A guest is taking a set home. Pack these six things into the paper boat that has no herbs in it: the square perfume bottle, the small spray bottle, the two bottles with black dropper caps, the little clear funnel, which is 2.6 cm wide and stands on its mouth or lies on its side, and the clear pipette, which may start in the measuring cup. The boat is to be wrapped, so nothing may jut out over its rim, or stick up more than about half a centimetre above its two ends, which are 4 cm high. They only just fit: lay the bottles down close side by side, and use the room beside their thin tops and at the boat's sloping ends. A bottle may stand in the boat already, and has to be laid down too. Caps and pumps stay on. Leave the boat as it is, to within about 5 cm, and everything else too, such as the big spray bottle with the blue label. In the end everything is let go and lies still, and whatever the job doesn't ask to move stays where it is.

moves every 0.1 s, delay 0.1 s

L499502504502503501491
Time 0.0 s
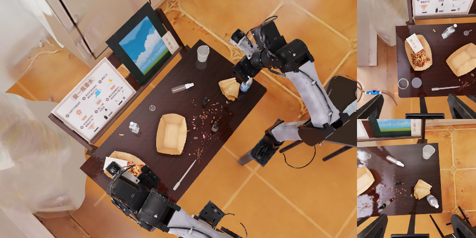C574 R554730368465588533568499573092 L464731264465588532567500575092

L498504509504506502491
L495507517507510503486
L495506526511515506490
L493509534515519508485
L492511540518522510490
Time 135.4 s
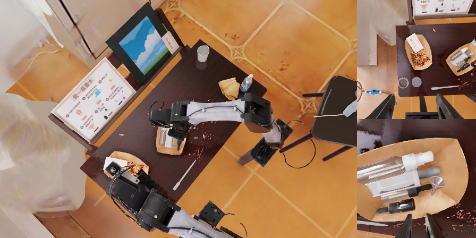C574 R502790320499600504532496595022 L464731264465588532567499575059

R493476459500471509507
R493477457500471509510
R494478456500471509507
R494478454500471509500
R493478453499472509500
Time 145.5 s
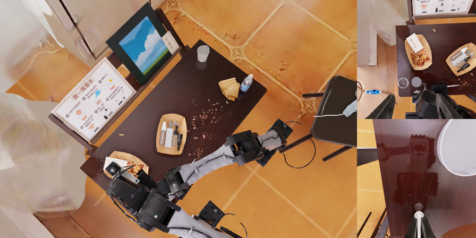C574 R497803264496600497419499559005 L464731264465588532567499575059

R502500501
R502500501
R502500501
R502500501
R502500501
R502500501
R502500501
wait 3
R500490501499500502496
R500480501498500504496
R499468506498496508496
R498455511498492511496
R494445520498488517496
R489441528498487522496
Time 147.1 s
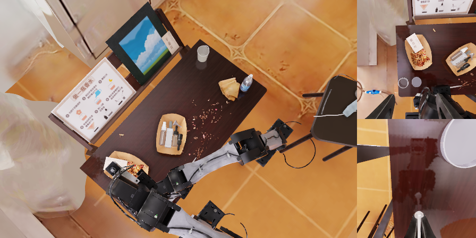C574 R498798265493600496416497555005 L464731264465588532567499575059

R485446541499486524496
R478449549500486526496
R475460551502486521496
R475468548503486515496
R478476543505486510496
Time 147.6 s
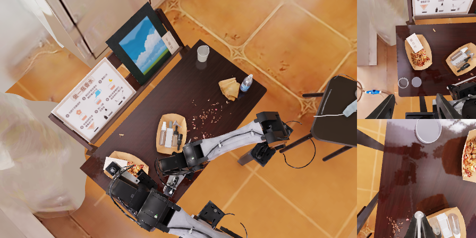C574 R497781280476597492411481542005 L464731264465588532567499575059

R481484540506485503496
R483487535506486499496
R486493531505487496496
R494502521504491495496
R500507518503491493496
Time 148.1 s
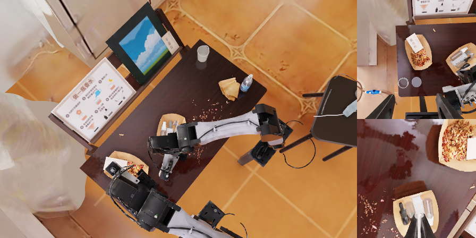C574 R490777295476597495406478527005 L464731264465588532567499575059

R499505515503492494496
R495503516502493495496
R495503516502495496496
R497502514502496497496
R497502513502496498496
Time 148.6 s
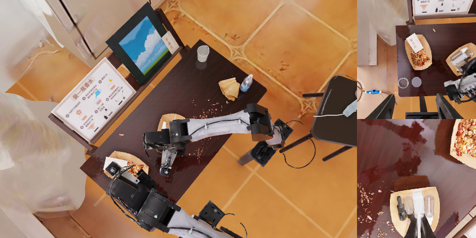C574 R490780299485599497403485518005 L464731264465588532567499575059

R496502513502495499496
R495503514502495499496
R495503514502496499496
R495501512
R496499509
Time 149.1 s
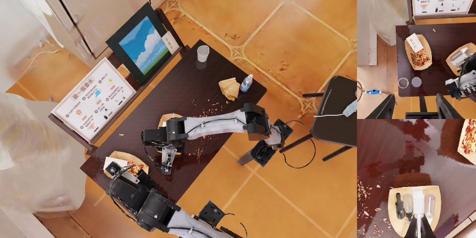C574 R490782301488599498401488512005 L464731264465588532567499575059

R496498508
R496498508
R496498508
R496498508
R496497508
R496498508
R496498508
R496498508
R496498508
R495498508
R496498507
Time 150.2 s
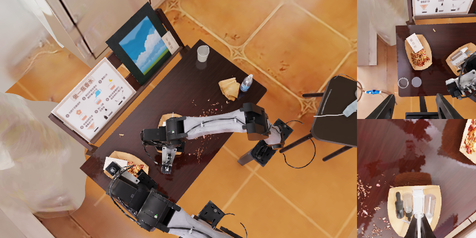C574 R490782302488599498401489511005 L464731264465588532567499575059

R497499505
R498500503
R498500502
R498500503
R499500502
R499500502
R499500502
R499500502
R499500502
R499500503
R499500502
R499500502
R499506500500500499496
R499512499501500497496
R499520498501500495496
R499523497501500494496
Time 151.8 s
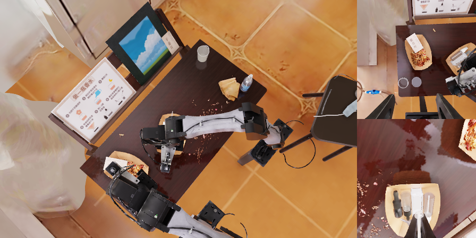C574 R489784303489599499401490511005 L464731264465588532567499575059

R500521496500500495496
R500516496500500496496
R500509497
R499508496
R499507496500500499496
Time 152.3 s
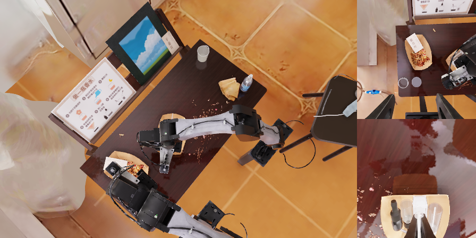C574 R490791303496600500401496511005 L464731264465588532567499575059

R499510496500500498496
R499510496
R499509496
R499507495500500499496
R498507495
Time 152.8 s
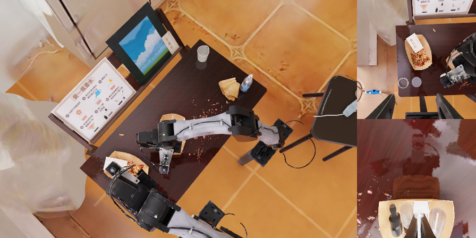C574 R490794303499600500401499511005 L464731264465588532567499575059

R498507495
R498505495
R498502495
R498501495
R498501495
R498501495
R498501495
R498501495
R498501496
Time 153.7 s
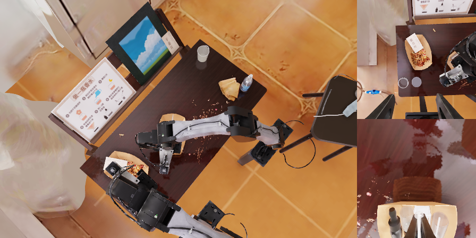C574 R490795302500600500401500511005 L464731264465588532567499575059

R498501498
hold
hold
hold
hold
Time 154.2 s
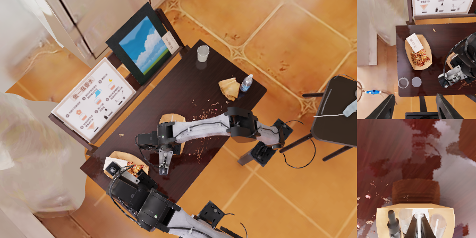C574 R489795301499600500401499511005 L464731264465588532567499575059

hold
R501501500500499499515
R501501500500499499515
R501501500500499499512
hold
hold
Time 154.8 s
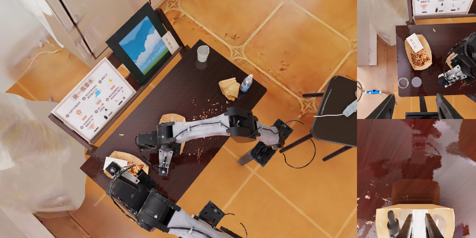C574 R489796301499600500401499511019 L464731264465588532567499575059

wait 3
R500490500500500502500
R500481500500500504500
R501465500499500507500
R502449500499500511500
R507431501499500515500
R512420501499500518500
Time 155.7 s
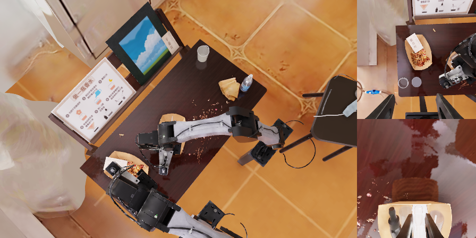C574 R489791301495600500401495511019 L464731264465588532567499575059

R519426501499500516521
R524440502499500513521
R524460502500499507531
R522473501500499504521
R516484501500500502511
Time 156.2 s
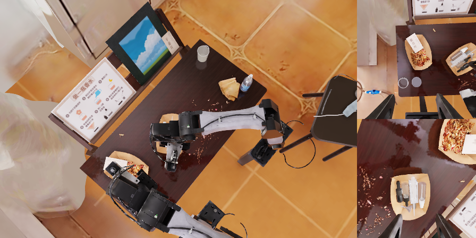C574 R492766302476597498404476512054 L464731264465588532567499575059

R513489501
R511491501
R510491501
R509491500
R509491500
R509491500
R509491500
R508490500
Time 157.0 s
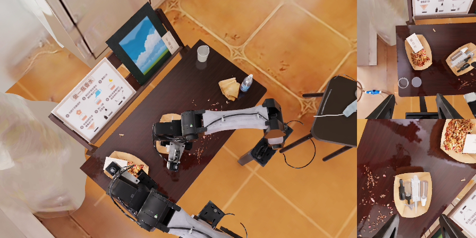C574 R494766302476597498403477512059 L464731264465588532567499575059

R508490500
R508490500
R508490500
R508490500
R508490501
R506490500
R503493500
R502498500
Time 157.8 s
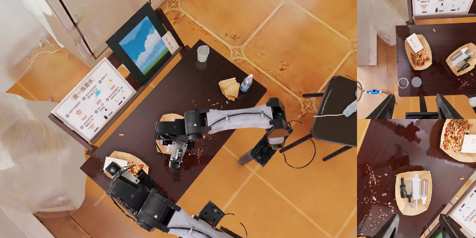C574 R496763302474597498404475512059 L464731264465588532567499575059

hold
hold
hold
hold
hold
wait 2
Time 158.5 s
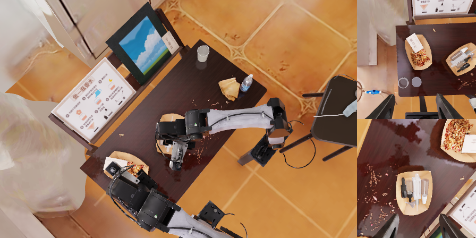C574 R496763302475597498404475511059 L464731264465588532567499575059

hold
hold
hold
hold
hold
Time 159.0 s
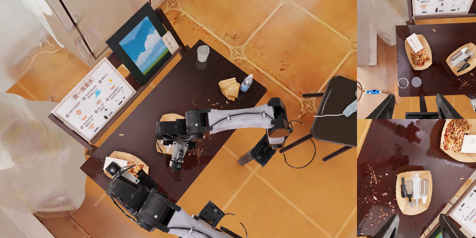C574 R496763302474597498404475511059 L464731264465588532567499575059

hold
hold
hold
hold
hold
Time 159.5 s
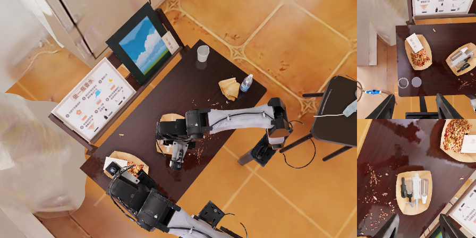C574 R496763302474597498404475511059 L464731264465588532567499575059

hold
hold
hold
